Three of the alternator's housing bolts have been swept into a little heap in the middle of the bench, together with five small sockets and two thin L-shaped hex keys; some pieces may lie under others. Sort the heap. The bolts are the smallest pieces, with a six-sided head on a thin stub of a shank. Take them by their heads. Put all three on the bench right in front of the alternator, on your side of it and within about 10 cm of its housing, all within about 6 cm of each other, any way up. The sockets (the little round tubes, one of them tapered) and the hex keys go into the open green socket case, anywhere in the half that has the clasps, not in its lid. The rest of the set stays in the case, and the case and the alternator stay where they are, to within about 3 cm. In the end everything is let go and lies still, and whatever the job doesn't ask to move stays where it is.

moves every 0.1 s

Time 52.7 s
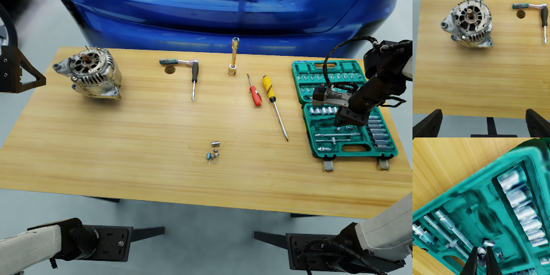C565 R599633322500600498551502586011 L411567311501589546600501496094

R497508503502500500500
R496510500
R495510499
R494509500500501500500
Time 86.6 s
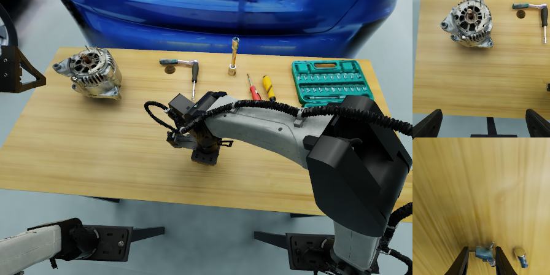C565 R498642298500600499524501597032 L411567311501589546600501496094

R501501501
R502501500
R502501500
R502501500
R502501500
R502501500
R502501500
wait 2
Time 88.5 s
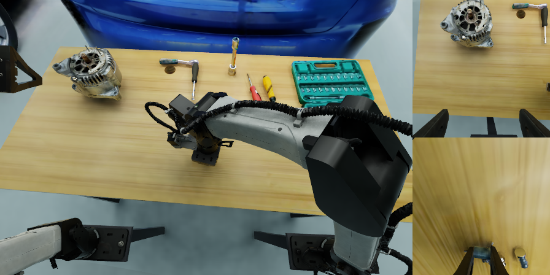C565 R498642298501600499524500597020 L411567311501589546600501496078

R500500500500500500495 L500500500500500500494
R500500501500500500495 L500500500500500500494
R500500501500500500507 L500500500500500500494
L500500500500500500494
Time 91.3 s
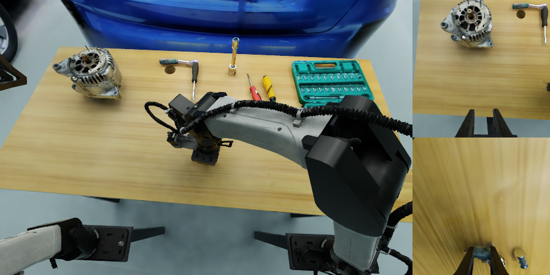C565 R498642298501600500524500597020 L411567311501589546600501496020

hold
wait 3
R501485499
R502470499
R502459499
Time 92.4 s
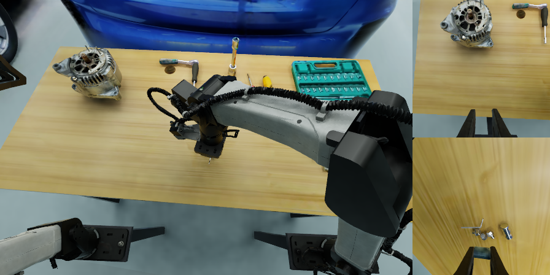C565 R502632301501600499530501595020 L411567311501589546600501496019

R547463503501515501500 L512508498498502500500
R550473500500514500500 L525515497496504500500
R550481498499514500500 L534522495495506501500
R549483499500514500500 L534521495496505501500
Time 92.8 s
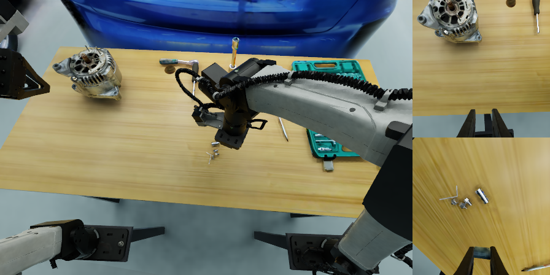C565 R517628305502600498545501590020 L420573310506592539599499487019

R547482500501514501500 L531519496498504502500
R545482501502514501500 L531517498499503502500
R544483502502514502500 L531518499498503502500
R544484503502514502500 L531519499498503502500
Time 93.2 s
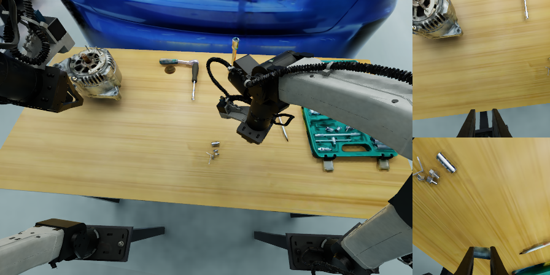C565 R531627307502600497558502582020 L433580307509594534598499478019

R544485503503513502500 L531520500498503502500
R543486503503513502500 L532523500497504502500
R542486503504512502500 L532524502497504503500
R541486504504512502500 L532527503496504503500
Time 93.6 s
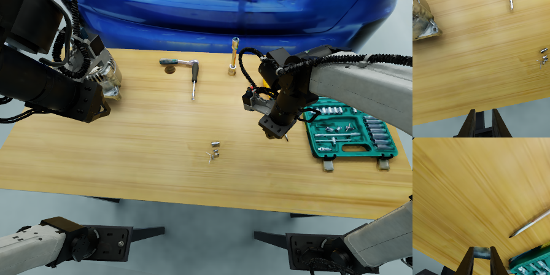C565 R546626310502600495571502571020 L445586305510595529595499469019

R540486504504511502500 L533528503496503503500
R540486505505510501500 L533527502496503503500
R540486505505510501500 L534527502496504503500
R540486504504510501500 L534527502496504504500
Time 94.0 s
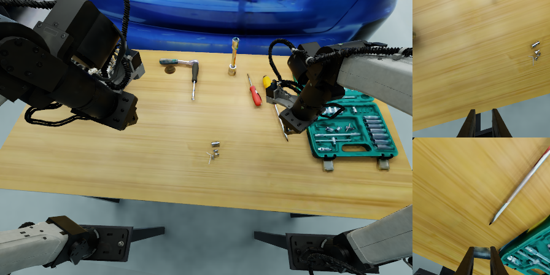C565 R559626313501600495581502559020 L457593304511597523592499462019

R540486505504511501500 L534528501495504504500
R540486506504511501500 L533528501495504504500
R539486507505511501500 L533527501496505504500
R539485509505511500500 L535526501497505504500
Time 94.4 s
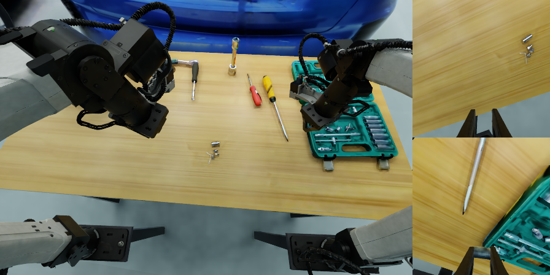C565 R573626315500600495589502546020 L468602302509599515589499454019

R538485511505511500500 L536524501497505503500
R539486513504511500500 L538522502498504503500
R539490511502511500500 L538520504498504502500
R539494508500511500500 L539520503498504502500
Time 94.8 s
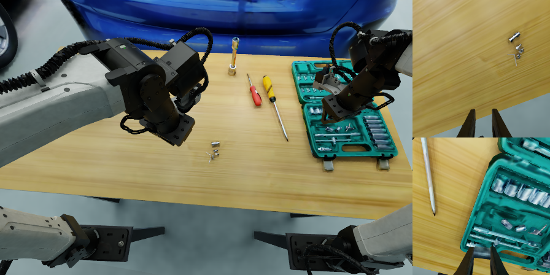C565 R587624320500600500595500532020 L480610301506599509585500448019

R538495505500511500500 L538522502497505502500
R538495504499512500500 L537524500497505503500
R538497504499512501500 L536526499496505503500
R538500505499513501500 L535527499496505503500
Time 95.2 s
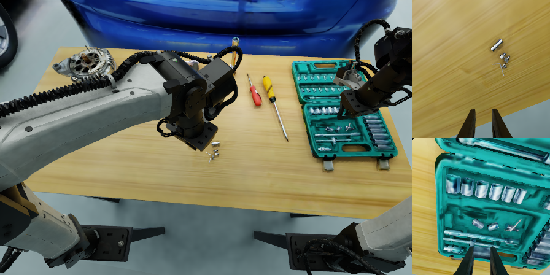C565 R601625324500600500598500518020 L491618300503600505581501441019

R523499501499508501500 L524519500497503502500
R516504499500508500500 L519520499497503502500
R511507499500508500500 L516521499497503502500
R511511501500509500500 L517523499497503502500
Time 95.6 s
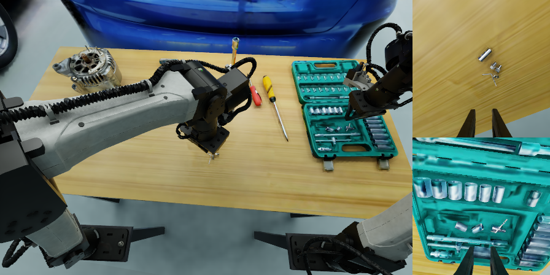C565 R607628324499600498599501511020 L497624300501600503579501439019

R509509502501507500500 L513519498497503502500
R504507504502507499500 L509517498498501501500
R499505505504506499500 L506514499499499500500
R496506504503506499500 L505515499
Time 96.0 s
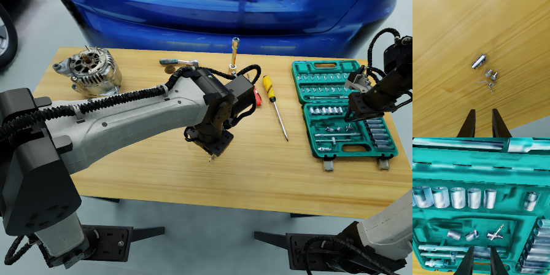C565 R609632324499600498600501504020 L499627301501600503578501438019

R495509501502506500500 L503518497498498501500
R494509500501505500500 L501521495497498502500
R493510501501504500500 L499523493496498503500
R492509501501504500500 L498524492496498504500
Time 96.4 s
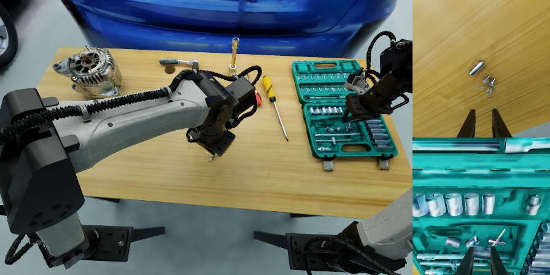C565 R608634325500600498600500500020 L501630301502600503579500439019

R492509500501504500500 L498523492496498504500
R493506500501503500500 L497519493496498504500
R494504499 L496516493496498503500
R495502499 L496514494496499503500
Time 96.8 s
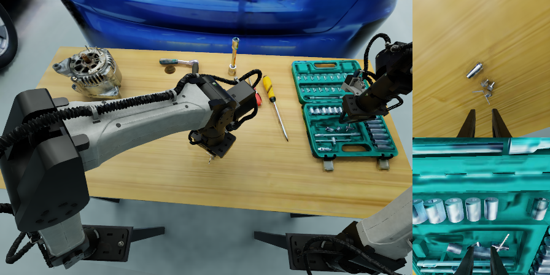C565 R608636325500600499600500498020 L501632301502600503580500440019

R495501498 L495513494497499503500
R495501498 L495513494497499503500
R495501498 L495513494497499504500
R495501498 L495512494497499504500
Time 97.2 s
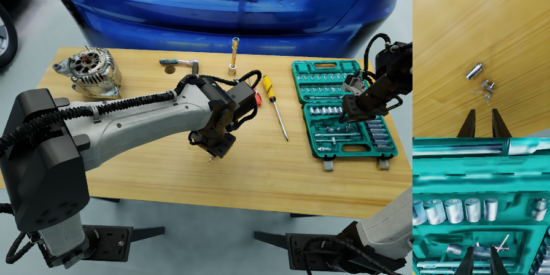C565 R608636326500600499600500497020 L501632301502600503580500440019

R495501498 L495511494497499503500
R495501498 L495511494497500503500
R495501498 L495511494497500504500
R495501498 L495511494497500504500
R496500498 L495511494497500504500
R498498499 L495511494497500503500
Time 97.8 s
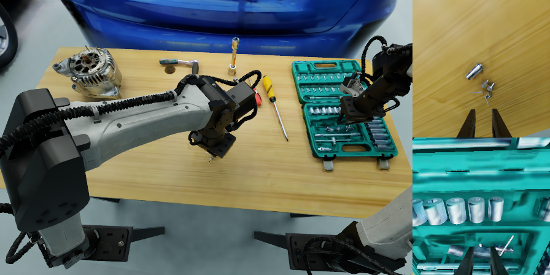C565 R607637325499600498600501497020 L501632301502600503580500440019

R500496501 L496511494497500503500
R500495501 L495511494497500503500
R500495501 L495511494497500504500
R500495501 L495511494497500504500
R500495501 L495511494497500504500
R500495501 L495511494497500504500
R501495501 L495511494497500503500
R500496501 L496510495497500503500
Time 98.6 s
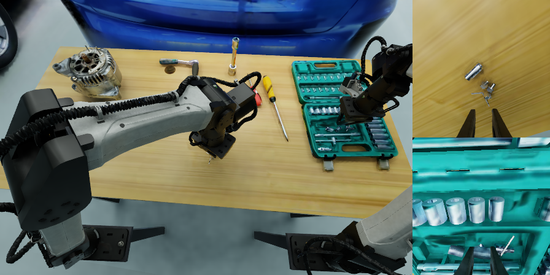C565 R606637325499600498600501497020 L501633300501600502580500440019

R501496501 L497507496498500502500
R500496501 L498505497
R500496501 L498504497
R500496501 L498504497
R500496501501500500514 L499507496
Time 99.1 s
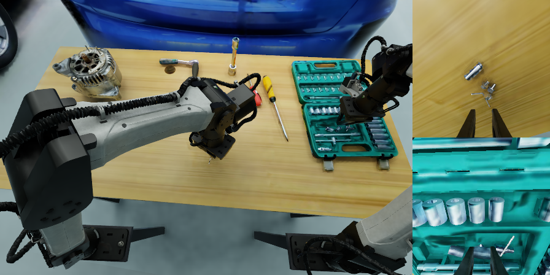C565 R606637325499600498600500497022 L501634300501600502580500440019

R500496500501500500511 L500509495
R501496500501500499505 L500509495
R501496500 L500511495
R501496501 L501512495
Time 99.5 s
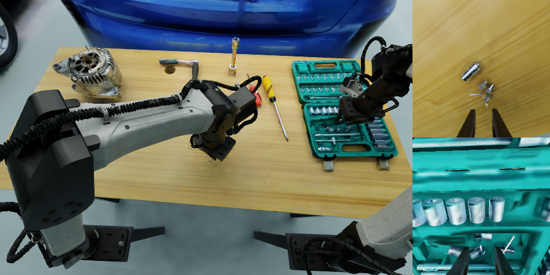C565 R606638325499600498600501497030 L501635299500600501580501440019

R500495501 L500511496
R500495501 L499509496
R500495501 L498506497
R500495501 L498505498
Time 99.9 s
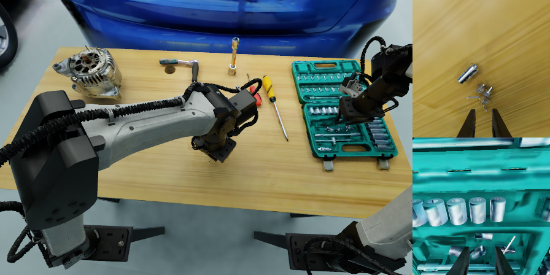C565 R606638325499600498600501497030 L502637299500600501580501440019

R501495501 L498505498
R501495501 L498505497
R501495501 L498505497
R501495501 L498505497
R501495501 L498505497
R501496501 L498505497
R501496501 L498505497
R500497501 L498505497
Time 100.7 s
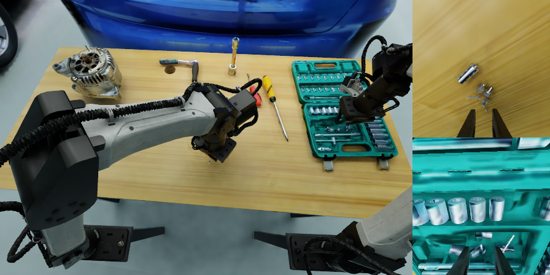C565 R606637325500600498600500497030 L502637299500600501580501440019

R500498500 L498505497
L498504498
L498503498
hold
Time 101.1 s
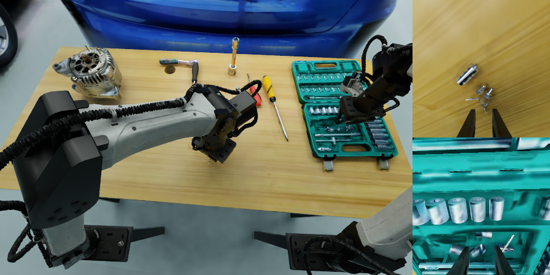C565 R606637325500600499600500497030 L502638299500600501580501440019

hold
hold
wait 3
L501502500499499500500
L501504500
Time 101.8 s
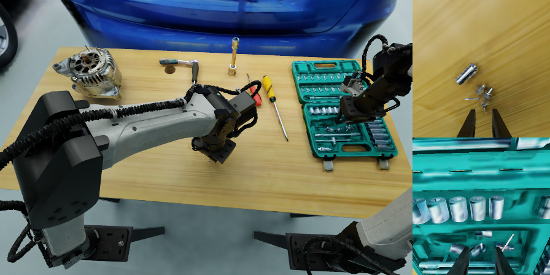C565 R606636325500600499600500497030 L502638298500600500580500440019

L501506500
L501507501
L501507501
L500508501
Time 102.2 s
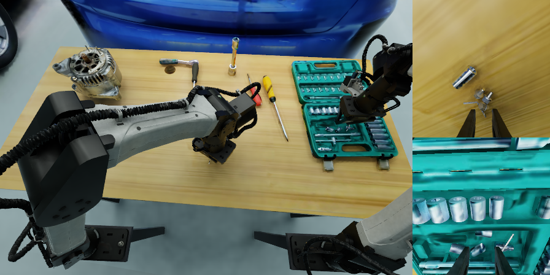C565 R606636325500600499600500497030 L502640298500600500580500440019

L500508500
L500508500
L500506501500493500500
L501504501500487500500
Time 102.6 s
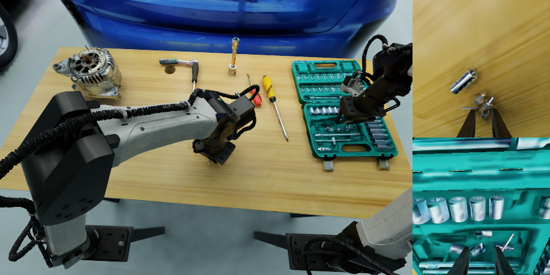C565 R606636325500600499600500497030 L502642298500600500582500443019

L501502501500481500500
L500501501500479500500
L500501501500477500500
L500501501500477501500
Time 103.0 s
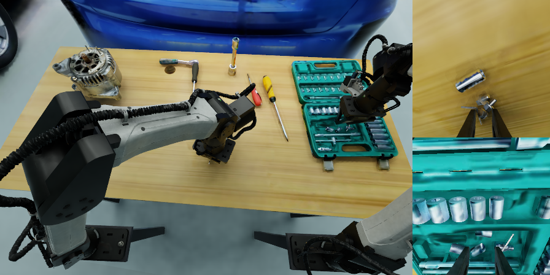C565 R606636325500600499600500497030 L502642298500600500592500460019

L499501501500476501500
L499501501500476501500
L500500501500476500500
L500500501500476500500
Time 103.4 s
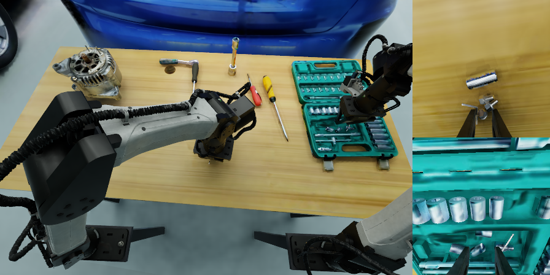C565 R606636325500600499600500497030 L502642298500600499598500482019

L499500501500475500500
L499500501500475501500
L499500501500482501500
L499500501500489501500
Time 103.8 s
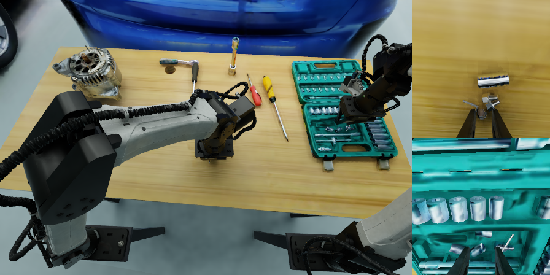C565 R606636325500600499600500497030 L502642298500600499600500502019

L499500501500494501500
L499500501501497501500
hold
hold
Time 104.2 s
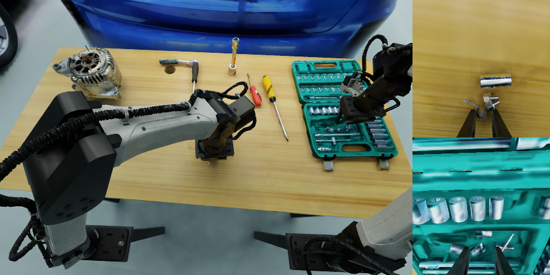C565 R606636325500600499600500497030 L502642298500600499600500506019

hold
L499500501500500500495
L499500500500500500495
L499500500500500500494
